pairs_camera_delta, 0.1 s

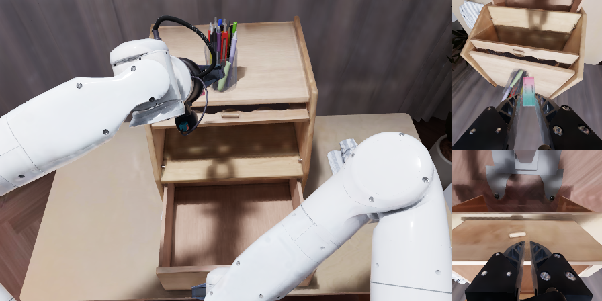R 4 296 822, 2 23 97, -100 4 1, 8. L -63 -138 708, 15 -20 97, -96 21 19, 20. Camera 983, -3 -58 -81

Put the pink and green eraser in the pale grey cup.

R: position x=+0 y=+3 z=+3 rotation rx=-0.1 ry=+0.1 rz=+0.0 grip=-1 | L: position x=+10 y=-20 z=-5 rotation rx=+3.0 ry=+0.2 rz=+4.6 grip=-20
